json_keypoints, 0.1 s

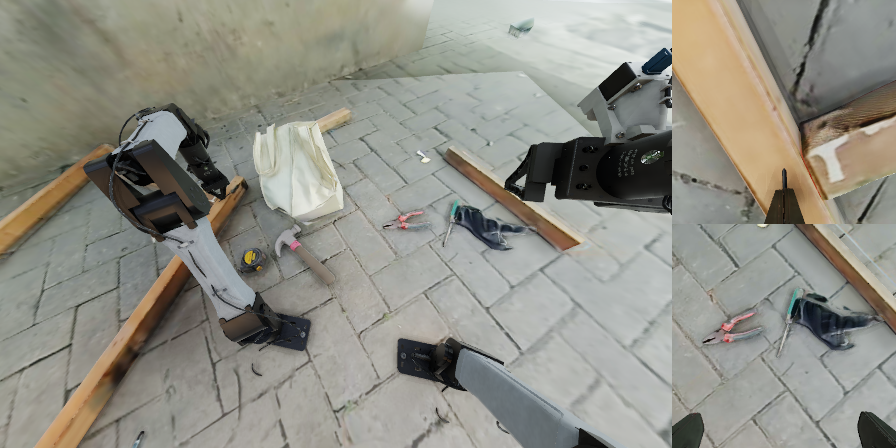R 277 -255 305, 48 -1 -88, -1 -100 1, 92. L 341 482 73, -18 9 -98, 54 84 -2, 3. Camera 53 1 551, 44 16 -89, 17 -98 -9
{"right": {"points": [219.0, -254.2, 410.2, 277.1, -199.3, 304.6, 276.0, -311.5, 305.2]}, "left": {"points": [363.1, 470.5, 190.0, 347.3, 491.2, 72.3, 335.1, 472.0, 72.8]}}

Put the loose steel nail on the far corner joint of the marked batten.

{"right": {"points": [219.0, -254.2, 410.2, 277.2, -199.3, 304.7, 276.0, -311.5, 305.3]}, "left": {"points": [364.6, 470.8, 193.1, 348.1, 490.3, 75.4, 337.4, 473.5, 75.8]}}
